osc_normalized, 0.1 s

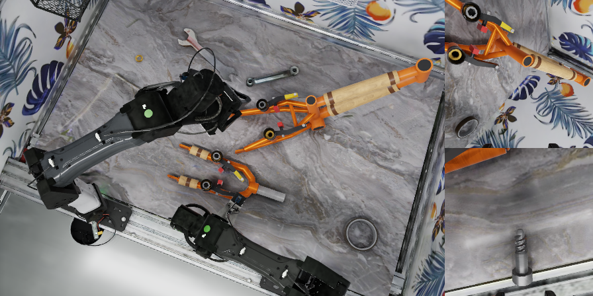R 63 -47 64, 13 -2 -99, -25 -97 -1, 29. L 326 -1 323, 52 -55 -65, 65 -24 72, 39. Camera 15 -73 1181, 23 8 -97, 35 -94 0

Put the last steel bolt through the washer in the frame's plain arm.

[0.003, 0.000, -0.042, -0.001, 0.002, 0.020, 0.40, 0.000, 0.000, 0.000, 0.000, 0.000, 0.000, 0.16]
